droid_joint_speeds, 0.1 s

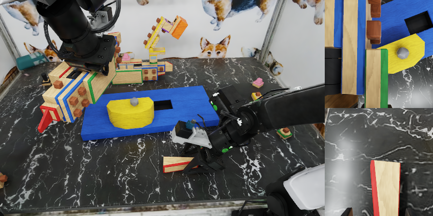R joints 23 71 23 -21 -43 -58, 150 -115 33, -5 72 -69, 100 4 -3, 49. L joints -45 89 96 -72 -15 -26, 272 83 246, 46 -12 -88, -28 -96 -2, 16. Camera -158 -35 505, 74 -4 -67, -6 -100 0

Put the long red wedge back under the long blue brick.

[0.12, 0.09, -0.06, 0.25, 0.05, 0.15, 0.46, 0.00, 0.00, 0.00, 0.00, 0.00, 0.00, 1.00]
